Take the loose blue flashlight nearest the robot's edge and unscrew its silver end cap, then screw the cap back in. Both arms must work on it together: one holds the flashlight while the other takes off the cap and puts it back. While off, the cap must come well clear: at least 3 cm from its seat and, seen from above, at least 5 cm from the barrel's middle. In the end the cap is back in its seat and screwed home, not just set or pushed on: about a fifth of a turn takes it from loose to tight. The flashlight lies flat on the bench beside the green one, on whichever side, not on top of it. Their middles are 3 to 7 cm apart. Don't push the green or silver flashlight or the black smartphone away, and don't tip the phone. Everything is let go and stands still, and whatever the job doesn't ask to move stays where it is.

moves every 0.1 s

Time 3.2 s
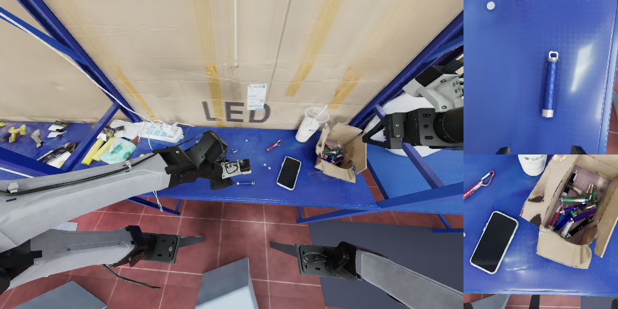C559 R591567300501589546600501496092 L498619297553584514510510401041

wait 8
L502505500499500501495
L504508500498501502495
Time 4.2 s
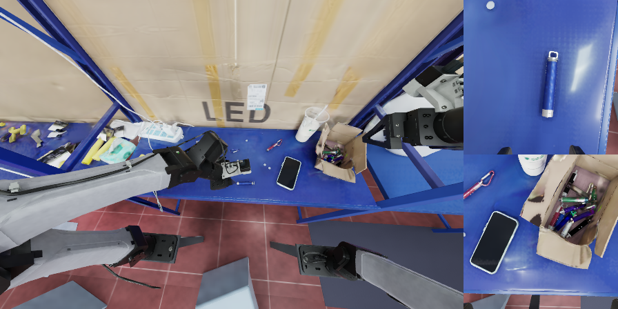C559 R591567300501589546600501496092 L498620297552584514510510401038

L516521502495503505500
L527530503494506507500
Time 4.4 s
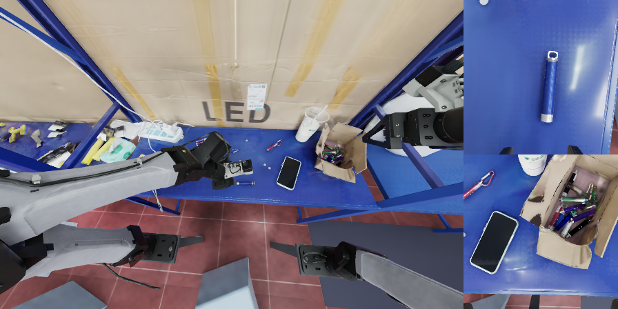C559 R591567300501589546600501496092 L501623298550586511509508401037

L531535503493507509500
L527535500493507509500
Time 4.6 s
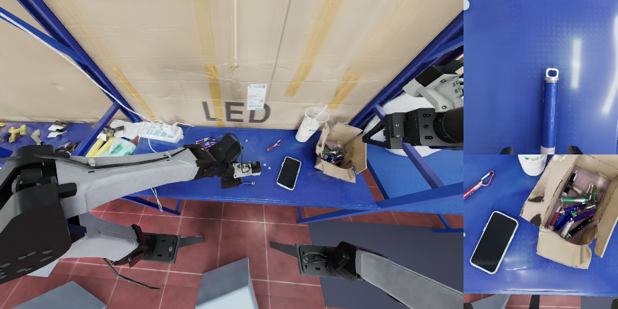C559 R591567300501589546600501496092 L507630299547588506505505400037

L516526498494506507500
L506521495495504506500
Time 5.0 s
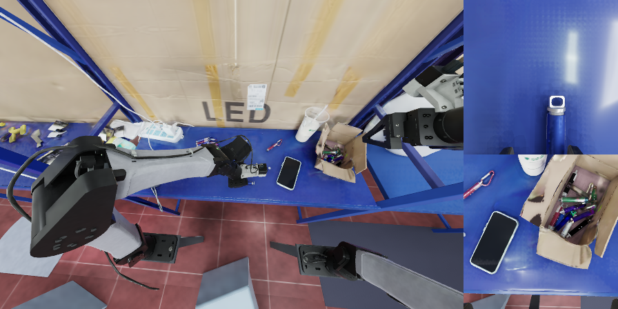C559 R591567300501589546600501496092 L511635300544590503502502400037

L496509491496502504500
L495506492496502504500
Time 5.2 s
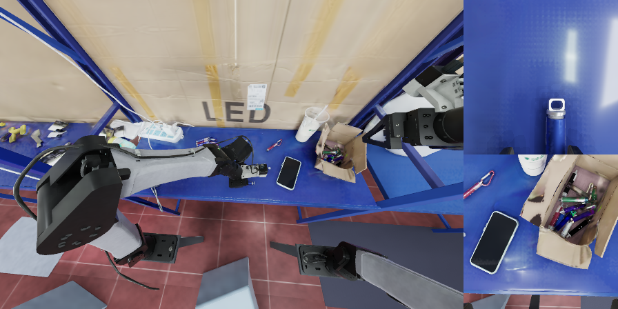C559 R591567300501589546600501496092 L511636300543590503501502400037

L495505492496502503500
L495505492496502503500
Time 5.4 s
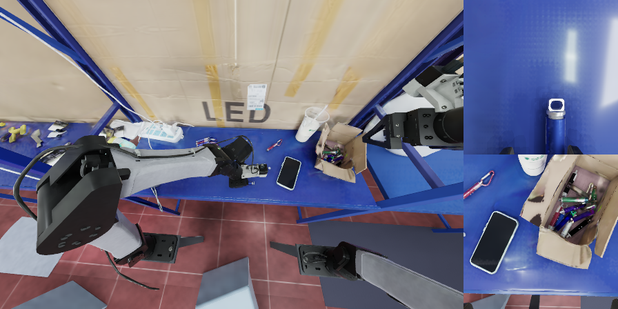C559 R591567300501589546600501496092 L511636300543590502501502400037

L495506492496501503500
L495505493497501503500
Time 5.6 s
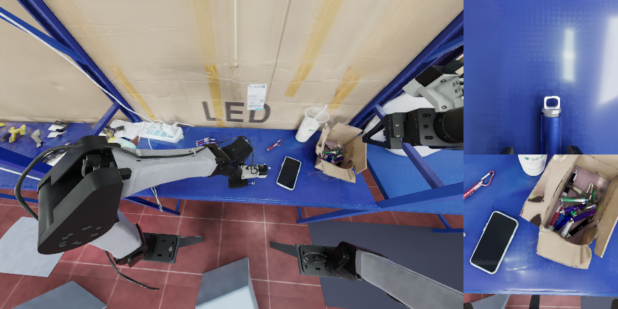C559 R591567300501589546600501496092 L511637299542591501501501400037

L497504495498501502500
L498502496
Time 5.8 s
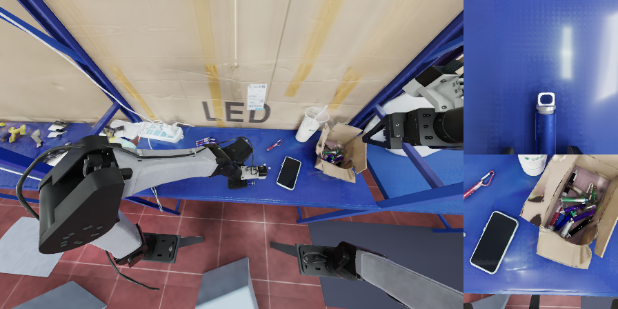C559 R591567300501589546600501496092 L510637298541591500500499400037

L499501498
hold
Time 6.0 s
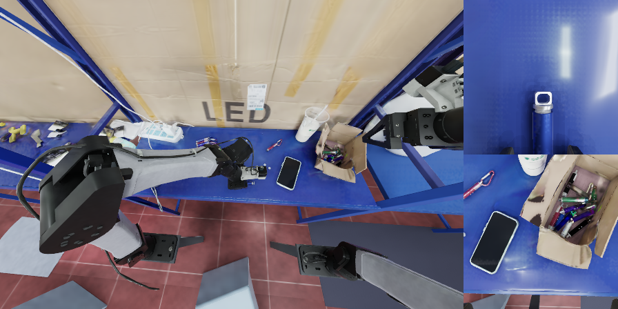C559 R591567300501589546600501496092 L510637298541591499500499400037

hold
hold
R496501500500500501460 L500500500500500500464
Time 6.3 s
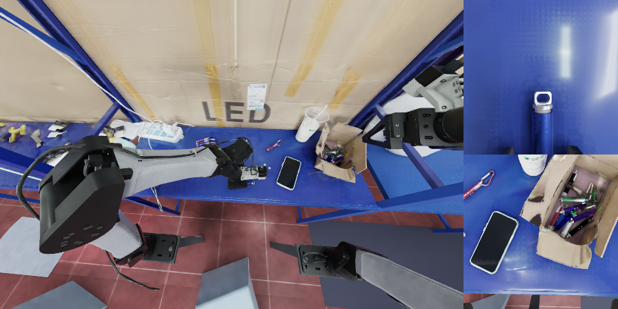C559 R591567300501589546600501496082 L510637298541591499500499400026

R493503499500501503460 L500500500500500500464
R476511497501502510462 L500500500500500500486
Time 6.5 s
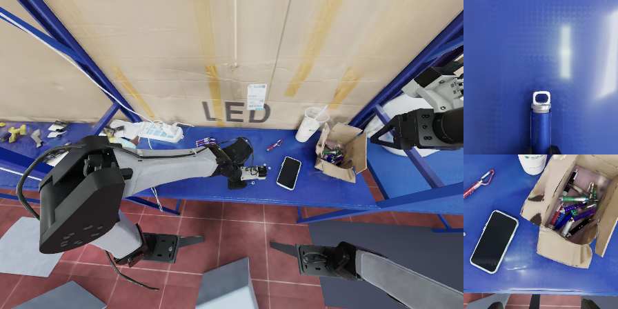C559 R590568300500589545600502496048 L510637298541591499500499400012

R459517496502504518481 L500500500500500500489
R435522495504506527491 L500500500500500500489
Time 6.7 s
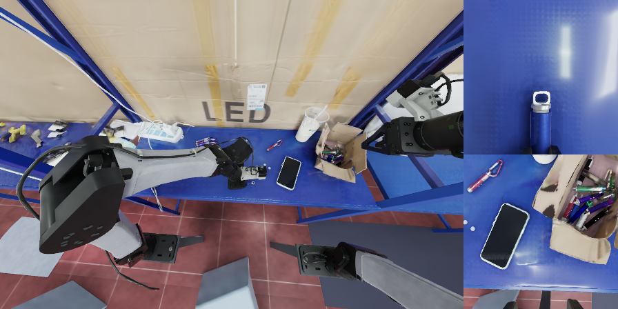C559 R584574299494590542599509495034 L510637298541591499500499400012

R422521495507508534500 L500500500500500500489
R414522497508511539500 L500490500502500498490
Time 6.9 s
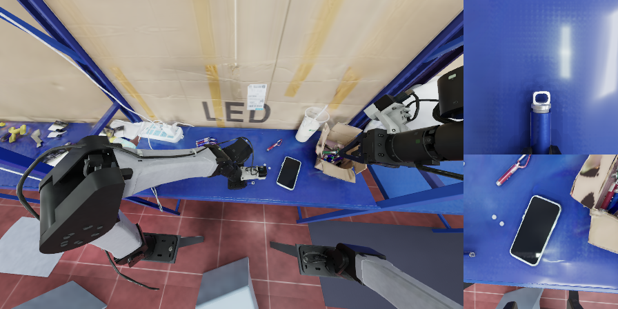C559 R572580296481588543597524493034 L510637298541591499500499400012

R412520500508513542500 L500480501503500496490
R412517504508514544500 L500463501506501492490
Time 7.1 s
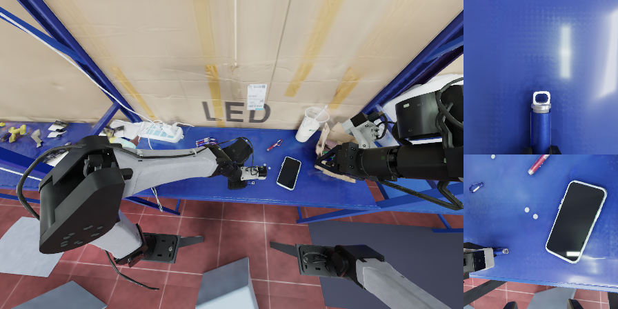C559 R558587293468584544591540490034 L510637298541591499500499400012

R412515507508515545500 L499447502508501489490
R412512509508516546500 L490444506506510486490
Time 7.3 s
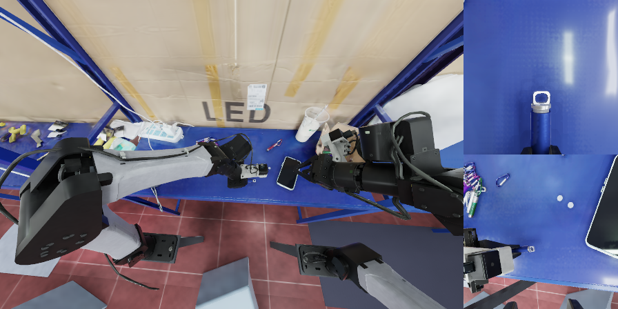C559 R544595291455577546582556487034 L511629298546589502497503400012

R411508511509516547500 L478454510501519486490
R415502516509517547500 L461468516494533487490
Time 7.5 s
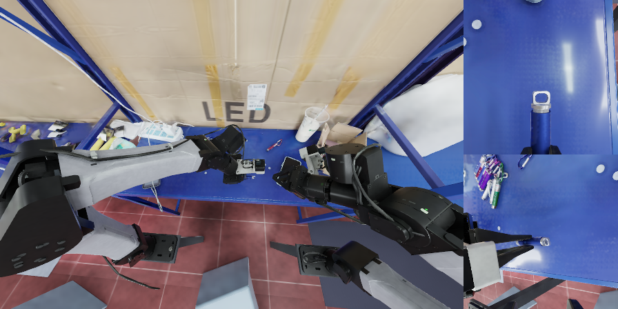C559 R530603288443568546570569484034 L507623301552585497489504401012

R419495521510519546500 L451470521490545486490
R430486530510518540500 L455471515489551484490
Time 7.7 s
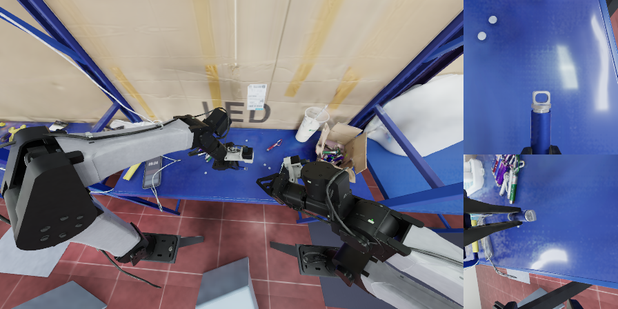C559 R518609288436559549558579481034 L501617310556582486471503404012

R439480535511516535500 L456478501487552485490
R456474537511514527500 L465486480487542490490
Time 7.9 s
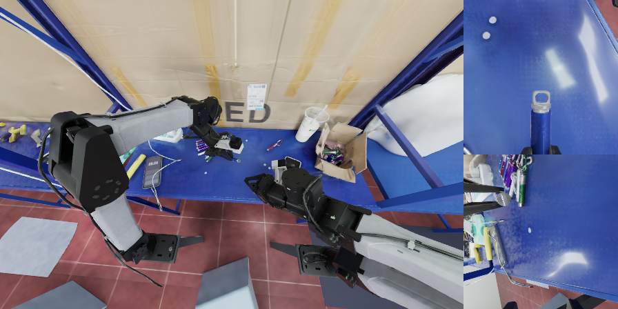C559 R509613292434552553548584477034 L495616317556578472451504413012

R467469534511510522500 L475487471487530492490
R479468525510507516500 L484488469489518495490
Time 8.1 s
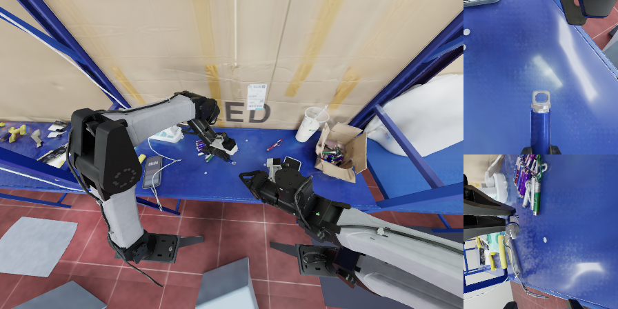C559 R506613295433547557542588477034 L492615314553575460438503422012

R484471519508505512500 L489489477491509497490
R488471513507503510500 L493493484492504499490
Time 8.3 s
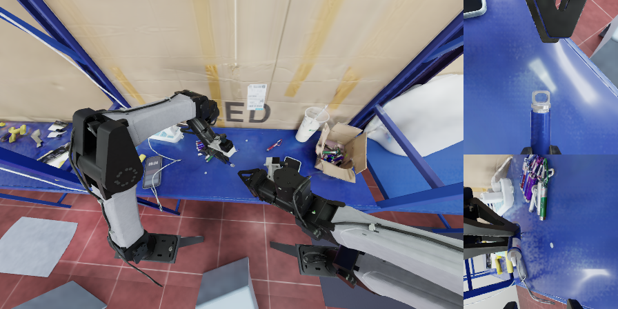C559 R505612297432544559539590478034 L491614311552574456434503425012

R489474511506502508500 L494495489493501500490
R491477508506502507500 L495495491494500500490
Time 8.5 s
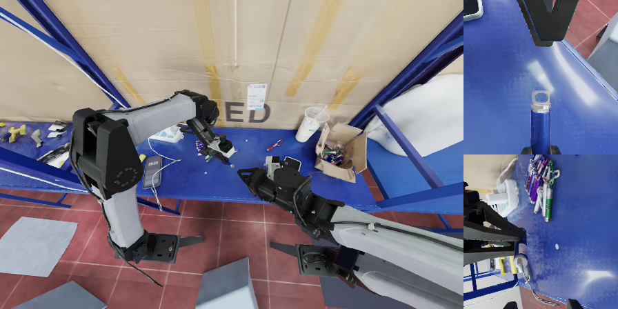C559 R504611298432542560537590479034 L491613311552573455433503426012

R491479508505502506500 L496496492494499501490
R491480507505501506500 L496497493494499501490
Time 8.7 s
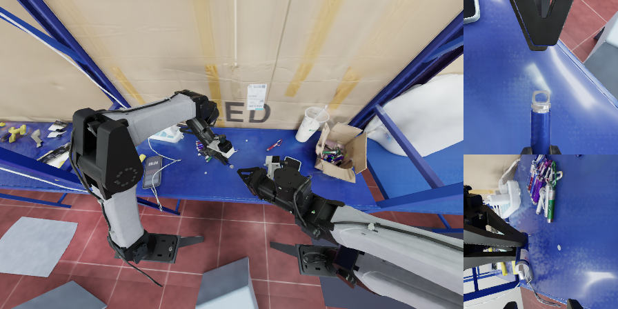C559 R504610298432541561537591480034 L491613309551572454432501426012

R492481507504501506500 L497498496496499501490
R493483506504501505500 L497499498
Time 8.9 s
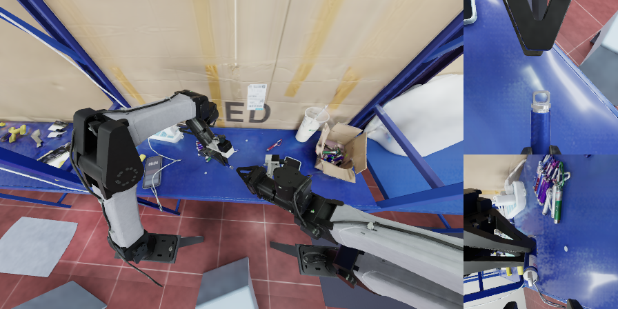C559 R503608299431538562534592481034 L490613309551571452433499426012

R495488504503501503500
R498495501
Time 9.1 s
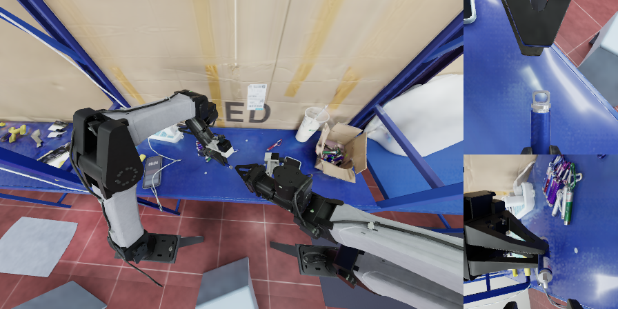C559 R502605300431536563532593483034 L490612309551571452433498426012

hold
hold
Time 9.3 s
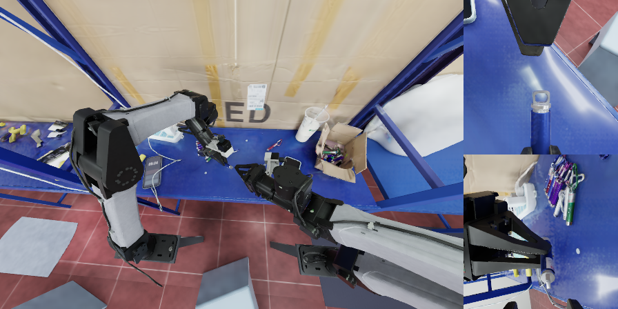C559 R502605300431535563532593483034 L490612309551571452433498426012

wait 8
R497504501501499499500
R494506503502498497500
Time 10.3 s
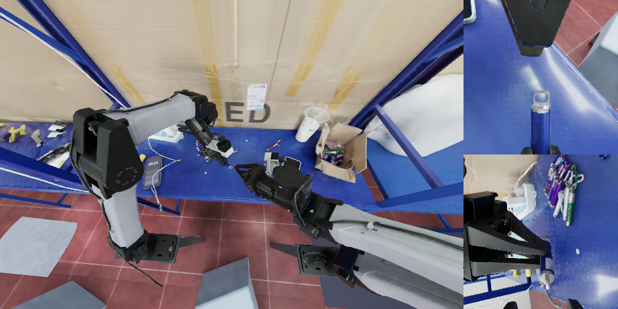C559 R502606300431536563533593483034 L490612309551571452433498426012

R489509507504498496500
R484508511506497496500
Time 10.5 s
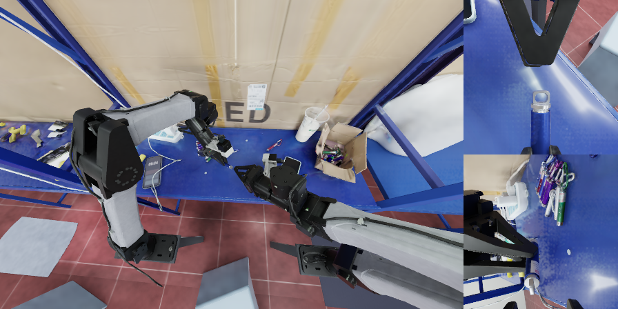C559 R501610300432539562536592482034 L490612309551571452433498426012

R485500512506497498500
R488494510506498500500
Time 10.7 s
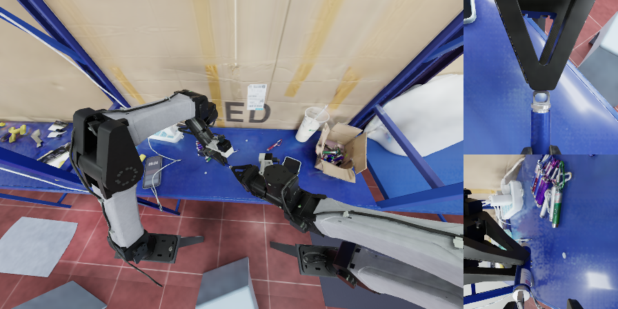C559 R499611302432540562538591483034 L490612309551571452433498426012

R493490507506499501500
R495491505505499501500
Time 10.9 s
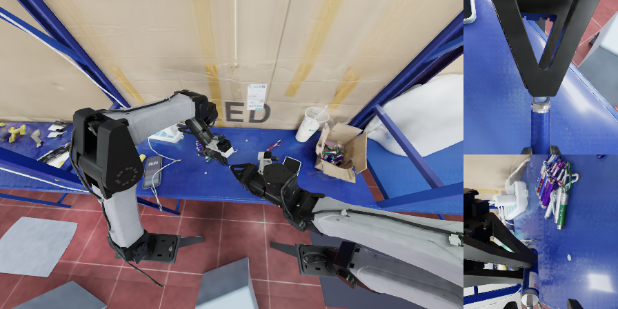C559 R498610303432538562537592485034 L490612309551571452433498426012

R497494503504499501500
R497495503503499500500
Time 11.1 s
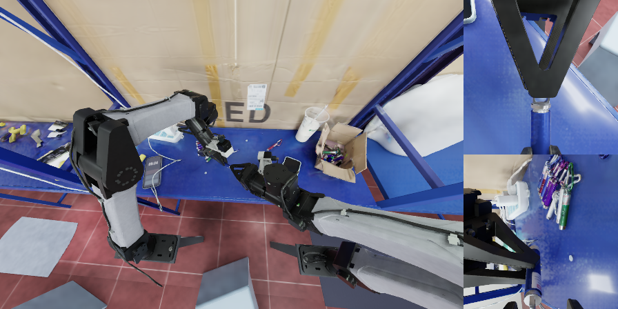C559 R498610303431537562537592486034 L490612309551571452433498426012

R497496502
R497496502
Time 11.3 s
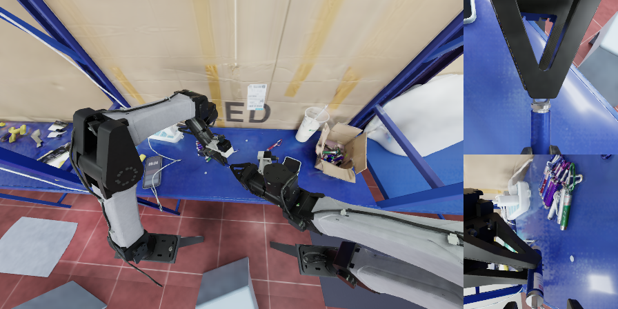C559 R498610303431537563537592486034 L490612309551571452433498426012

R498497502
R498497501
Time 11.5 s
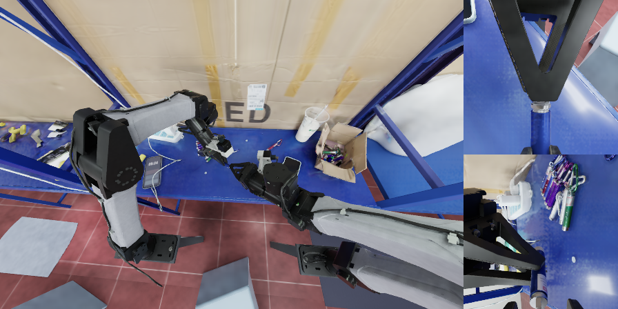C559 R497609303431536563537592487034 L490612309551571452433498426012

hold
hold
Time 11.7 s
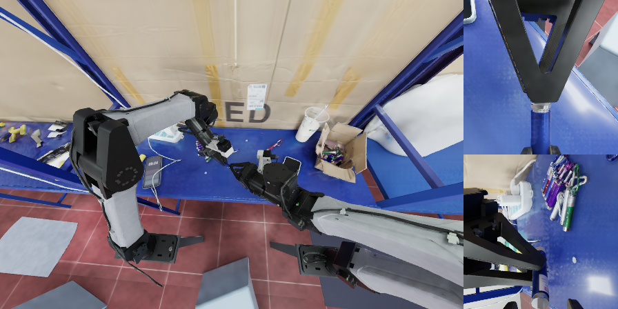C559 R497609303431536563537592488034 L490612309551571452433498426012

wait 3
R500501501
R499501501
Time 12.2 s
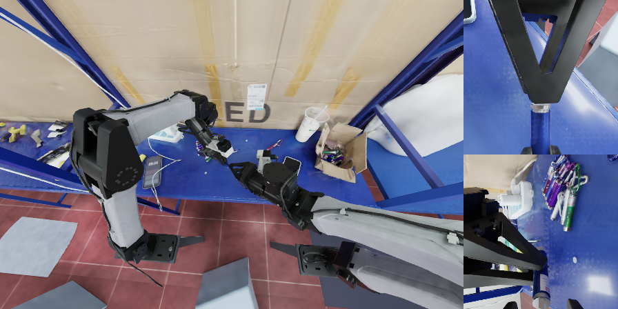C559 R497609303431536563537592488034 L490612308551571452433498426012

R499501501500500500473
R499500501500500501473
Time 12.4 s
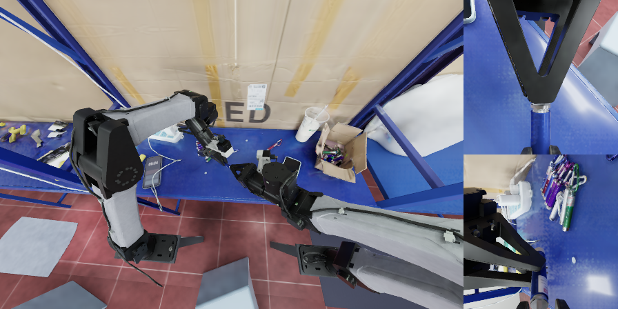C559 R497609304431536563537592488012 L490612308551571452433498426012

R500499501500500501489
hold
